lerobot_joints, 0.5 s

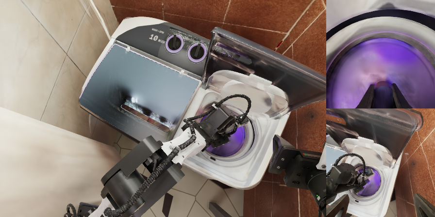R joints 6 54 65 -52 6 5, 275 -217 685, 76 -1 -65, -2 -100 0, 94. L joints -41 130 74 -1 12 17, 359 -127 358, 27 -50 -82, -88 -47 0, 25. Camera 186 25 1102, 29 11 -95, 15 -99 -7
{"right_j1.pos": 6.4, "right_j2.pos": 53.9, "right_j3.pos": 64.8, "right_j4.pos": -52.0, "right_j5.pos": 5.7, "right_j6.pos": 4.9, "right_grip.pos": 100, "left_j1.pos": -40.7, "left_j2.pos": 129.7, "left_j3.pos": 73.6, "left_j4.pos": -1.2, "left_j5.pos": 12.1, "left_j6.pos": 17.4, "left_grip.pos": 27}

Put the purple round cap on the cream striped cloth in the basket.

{"right_j1.pos": 6.4, "right_j2.pos": 53.9, "right_j3.pos": 64.8, "right_j4.pos": -52.0, "right_j5.pos": 5.7, "right_j6.pos": 4.9, "right_grip.pos": 100, "left_j1.pos": -40.3, "left_j2.pos": 130.7, "left_j3.pos": 71.4, "left_j4.pos": 2.4, "left_j5.pos": 12.4, "left_j6.pos": 17.1, "left_grip.pos": 0}
